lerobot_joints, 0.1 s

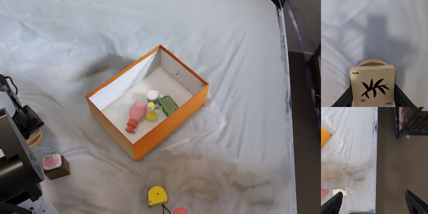R joints -13 77 100 -85 -6 -12, 276 -275 322, 48 0 -88, 2 -100 1, 92. L joints 41 111 73 -39 -1 -15, 298 498 37, 16 18 -97, 83 -55 3, 56. Camera -13 50 815, 51 9 -85, 17 -98 0
{"right_j1.pos": -12.5, "right_j2.pos": 77.3, "right_j3.pos": 99.8, "right_j4.pos": -84.6, "right_j5.pos": -5.6, "right_j6.pos": -12.3, "right_grip.pos": 100, "left_j1.pos": 41.2, "left_j2.pos": 111.2, "left_j3.pos": 73.0, "left_j4.pos": -38.7, "left_j5.pos": -1.3, "left_j6.pos": -15.1, "left_grip.pos": 61}

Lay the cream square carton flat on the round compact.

{"right_j1.pos": -12.5, "right_j2.pos": 77.3, "right_j3.pos": 99.8, "right_j4.pos": -84.6, "right_j5.pos": -5.6, "right_j6.pos": -12.3, "right_grip.pos": 100, "left_j1.pos": 41.4, "left_j2.pos": 111.2, "left_j3.pos": 72.6, "left_j4.pos": -38.3, "left_j5.pos": -0.4, "left_j6.pos": -14.8, "left_grip.pos": 36}
